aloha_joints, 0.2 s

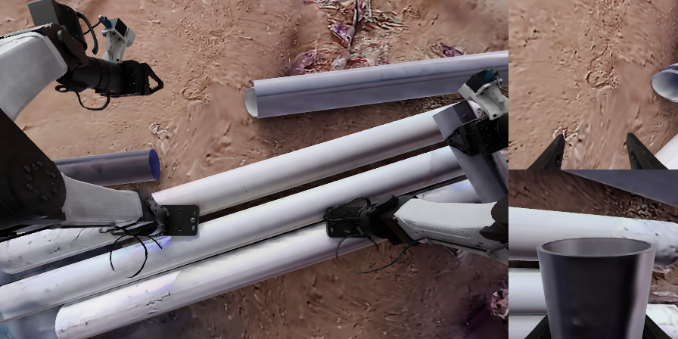R joints -50 85 58 -56 -7 -72, 194 -444 176, 18 -1 -98, 38 -92 8, 69. L joints 18 92 54 -39 26 18, 316 277 141, 32 -36 -88, -10 -93 34, 63. Camera 18 32 687, 18 -2 -98, 1 -100 2
[0.316, 1.607, 0.942, -0.688, 0.456, 0.310, 0.66, -0.867, 1.484, 1.015, -0.981, -0.123, -1.255, 0.73]

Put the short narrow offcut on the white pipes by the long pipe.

[0.386, 1.571, 0.956, -0.738, 0.280, 0.116, 0.82, -0.610, 1.581, 1.105, -0.871, -0.093, -1.203, 0.29]
